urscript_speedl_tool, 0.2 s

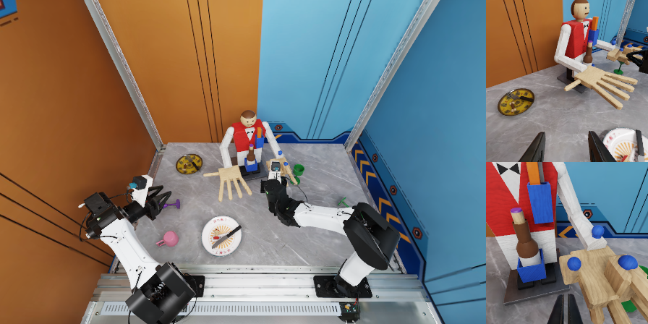R 117 690 517, 1 21 98, 100 0 -1, 5. L -280 598 371, 55 25 80, 82 0 -57, 41. Camera 885, -1 77 64, 100 1 0

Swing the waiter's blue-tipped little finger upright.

speedl(in_tool([-0.013, 0.013, 0.026, 0.13, -0.01, -0.01]), a=5) # right
rq_move(241) # right
speedl(in_tool([0.000, 0.000, 0.000, 0.00, 0.00, 0.00]), a=5) # left
rq_move(144) # left
